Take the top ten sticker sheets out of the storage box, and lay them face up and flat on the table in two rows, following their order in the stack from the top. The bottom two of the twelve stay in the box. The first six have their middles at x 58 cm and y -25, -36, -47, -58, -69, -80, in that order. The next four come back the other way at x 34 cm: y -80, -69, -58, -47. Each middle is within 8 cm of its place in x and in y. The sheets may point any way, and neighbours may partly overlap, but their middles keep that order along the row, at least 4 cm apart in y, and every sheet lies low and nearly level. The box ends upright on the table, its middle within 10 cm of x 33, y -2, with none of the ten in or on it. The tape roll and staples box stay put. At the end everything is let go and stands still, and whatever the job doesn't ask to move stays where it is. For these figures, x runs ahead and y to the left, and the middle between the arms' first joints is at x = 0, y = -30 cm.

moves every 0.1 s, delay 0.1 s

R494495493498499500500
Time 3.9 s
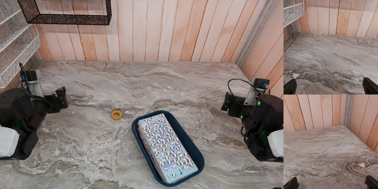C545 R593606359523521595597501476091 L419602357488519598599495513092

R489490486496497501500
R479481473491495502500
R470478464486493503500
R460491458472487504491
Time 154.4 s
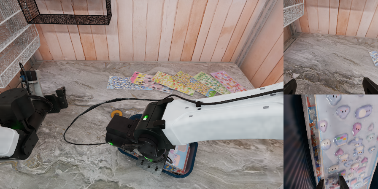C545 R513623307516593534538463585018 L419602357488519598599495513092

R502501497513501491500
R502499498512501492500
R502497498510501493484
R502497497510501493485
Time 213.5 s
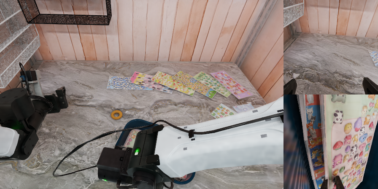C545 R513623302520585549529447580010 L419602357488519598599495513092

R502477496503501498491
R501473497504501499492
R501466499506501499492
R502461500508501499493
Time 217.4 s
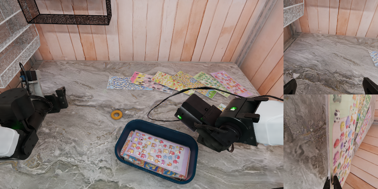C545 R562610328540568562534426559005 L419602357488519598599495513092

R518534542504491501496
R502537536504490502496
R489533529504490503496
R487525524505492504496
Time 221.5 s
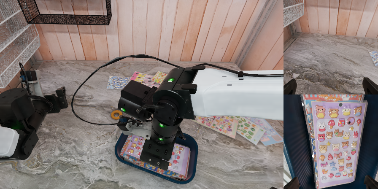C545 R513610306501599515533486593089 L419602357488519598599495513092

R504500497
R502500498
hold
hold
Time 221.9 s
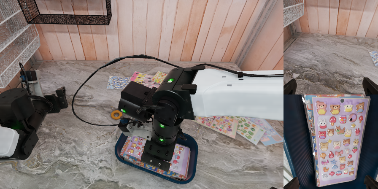C545 R514610305503599514534486593089 L419602357488519598599495513092

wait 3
R500507501
R501514502500501500500
R503525503
R503533505
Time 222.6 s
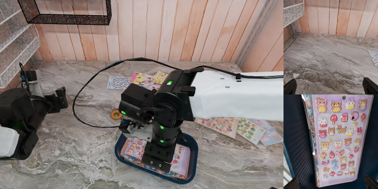C545 R515612305504599513533487593089 L419602357488519598599495513092

R501533506501502502500
R498530508502502503500
R495522509502501504500
R495518508502501504500
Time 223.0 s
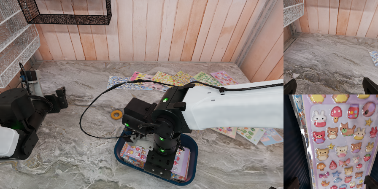C545 R517622304506599512534487593089 L419602357488519598599495513092

R495511507502501503500
R497506505
R497503504503500501500
R498502502505500500500
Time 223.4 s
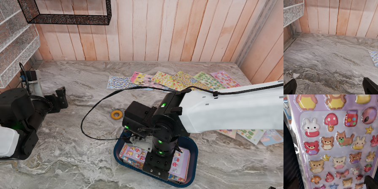C545 R516625305504599513535486593089 L419602357488519598599495513092

R500502502506501499482
R501502503508501498482
R502502505509501498477
R502501508510501498487
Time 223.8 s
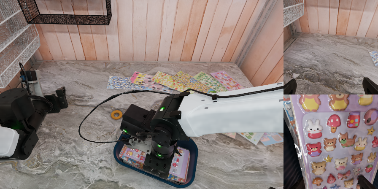C545 R515626305505599516534483592069 L419602357488519598599495513092

R502500509508501498484
R501500508506501499491
R501500507505501500495
R501500507504501500500
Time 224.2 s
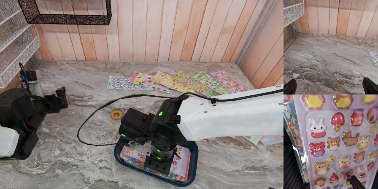C545 R516626305507598521534478591051 L419602357488519598599495513092

R501500506504501500500
R501500505503501500500
R500500503
hold
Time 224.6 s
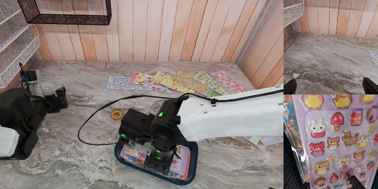C545 R516626306507597523535476591051 L419602357488519598599495513092

R499500499500500500493
R499500497500500500493
R498502495500500500491
R498505494500500500494
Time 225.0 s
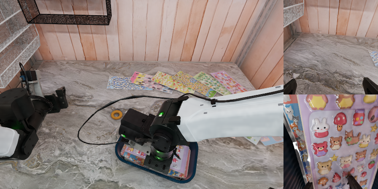C545 R516626307507597524535475590044 L419602357488519598599495513092

R499505495
R499505496
R499505496
R499505496497500501500
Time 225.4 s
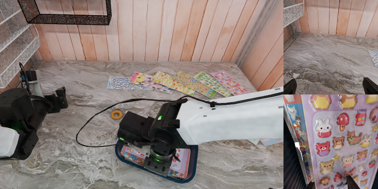C545 R515626306508596526535473590040 L419602357488519598599495513092

R500505496497500500500
R499505495497500500500
R500505495497500500500
R500504496497500500500
R500504496
R500504496
R500504497
R500504497
R500504497
R500504496
R500504496
R500504496
R500504496
R500504496
R500504495500500499492
R500504494503500498492
R499504494505500497488
R500504494506501496491
R500501495508501496494
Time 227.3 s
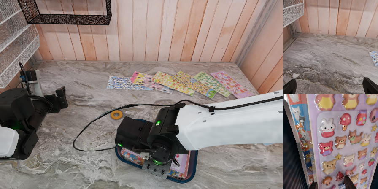C545 R515626306509594532533467588032 L419602357488519598599495513092

R501498496509502496500
R499498493509502496470
R497498489509501496471
R498496490508501496477
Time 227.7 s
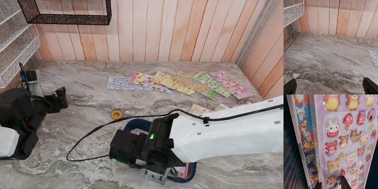C545 R514625305513589543532455584021 L419602357488519598599495513092

R499494491505502496481
R499491492502502497484
R500487492499502498485
R500482493498501498486
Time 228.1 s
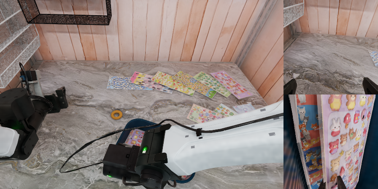C545 R514623304516584552530446578013 L419602357488519598599495513092

R500478493498501498487
R500475493498500498488
R500473494499500497490
R500467496502499496491
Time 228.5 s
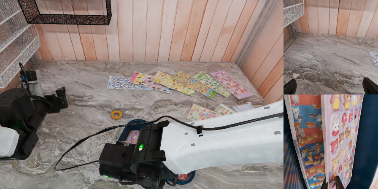C545 R514620304519583552531445578009 L419602357488519598599495513092

R501461498506499496492
R503457501510499494493
R505454504514499493494
R506455507516500493500
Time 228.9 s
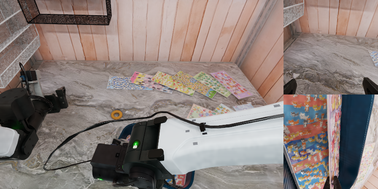C545 R513612302521581554529442576004 L419602357488519598599495513092

R507456510517500493500
R507465510514499494500
R506471510511499495498
R504476509508499497498
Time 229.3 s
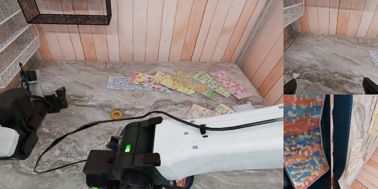C545 R514606302525575561527434570002 L419602357488519598599495513092

R502478508507498498498
R501478508507498499498
R500479508507498499498
R500481507506498499498
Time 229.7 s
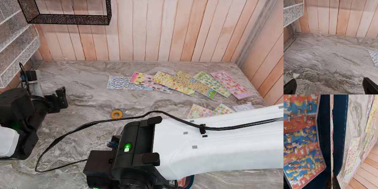C545 R515605303526573563525432569002 L419602357488519598599495513092

R501486505504499500498
R502491502
R501495501
R500496500
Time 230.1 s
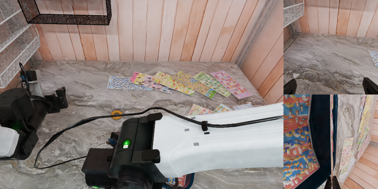C545 R515602305527570566523429566002 L419602357488519598599495513092

R499497500
R499498499
hold
hold
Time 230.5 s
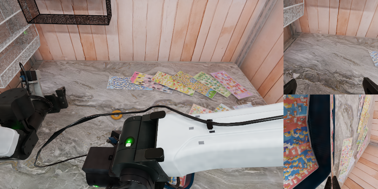C545 R515600305526570566524429566002 L419602357488519598599495513092

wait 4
R505495506500501500498 L508501495495503500500
R511488512 L516503490489505499500
R526484525501503499498 L529505480480510498489
R539483538502504498498 L541510473471514497489
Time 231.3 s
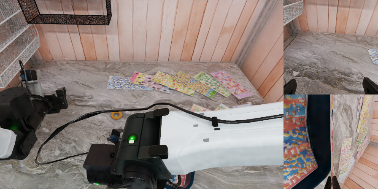C545 R516599306525570566526429566002 L421601355490522597599495511089

R553494550503505495498 L552519466461518497485
R559506556504505494498 L557531458452520496490
R551516553504503494498 L559541449445522497485
R540519549504501495498 L558544441442522498490
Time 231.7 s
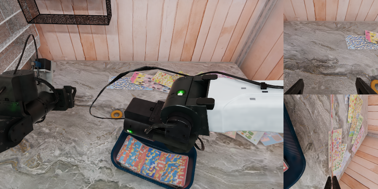C545 R534595321534569564532428561002 L438597350509545589599493493069

R523516539504498497498 L557541436442521498486
R514513531504497498498 L557537433443521498490
R504508520503496499498 L554531432444521498486
R500505512503497499498 L553524432446520498491
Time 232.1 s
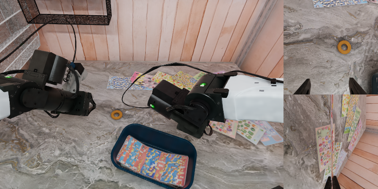C545 R544600332537567564532426559002 L458605338529581552595482475051

R499503507502498499498 L547517437451518498489
R500504505 L542512441456516498493
R501504504 L529507450464512498493
R502504503 L521503459471508499500
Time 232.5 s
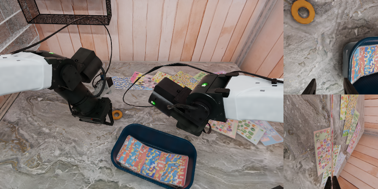C545 R543600333536566566531425558002 L475610325537593507589467467037

R502505502 L510500469480505499500
R502504502 L505498478487503500500
R501502501 L501498483491501500500
L500498487493501500500
